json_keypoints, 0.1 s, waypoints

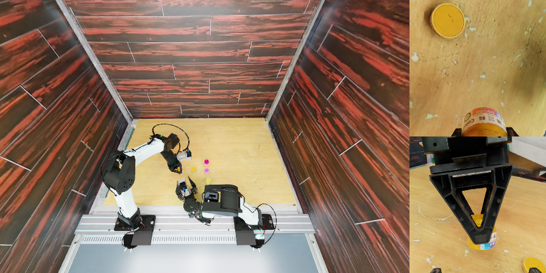R 198 65 87, 93 37 -6, 38 -92 12, 62. L 265 96 78, -25 -36 -90, -86 -35 38, 31. Camera -112 -56 884, 62 0 -79, 0 -100 0
{"right": {"points": [86.8, 20.0, 94.3, 182.2, 102.5, 81.7, 213.3, 27.4, 91.7]}, "left": {"points": [294.9, 138.5, 185.7, 242.8, 86.5, 87.5, 286.8, 104.5, 68.1]}}

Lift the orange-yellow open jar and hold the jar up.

{"right": {"points": [87.7, 20.1, 94.0, 183.1, 102.6, 80.7, 214.2, 27.5, 91.3]}, "left": {"points": [278.9, 139.9, 196.8, 229.6, 87.0, 99.2, 262.0, 99.2, 83.6]}}
